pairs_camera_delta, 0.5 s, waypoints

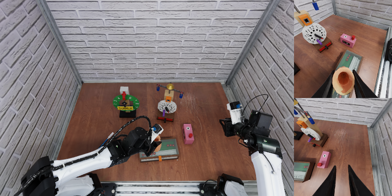R 374 111 746, -15 -21 97, 98 -16 12, 28. L 47 206 766, 68 -2 74, 57 64 -51, 41. Camera 896, 0 -62 -79

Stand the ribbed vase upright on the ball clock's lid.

R: position x=+0 y=+0 z=+0 rotation rx=+0.1 ry=+0.0 rz=+0.0 grip=+1 | L: position x=-6 y=+5 z=+1 rotation rx=-1.1 ry=-0.8 rz=+0.7 grip=+31
